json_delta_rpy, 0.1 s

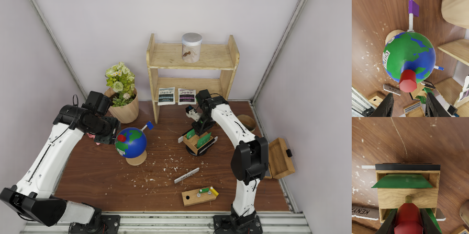R 390 -161 151, 17 14 -98, 63 -77 0, 30. L 284 206 272, 34 -18 -92, 91 -17 37, 47. Camera -125 -42 883, 64 0 -77, 0 -100 0

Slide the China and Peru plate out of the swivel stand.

{"right": {"position": {"x": 0.3, "y": -0.3, "z": 0.1}, "rotation": {"roll": 0.0, "pitch": 0.1, "yaw": 0.2}, "grip": 0.15}, "left": {"grip": 0.51}}
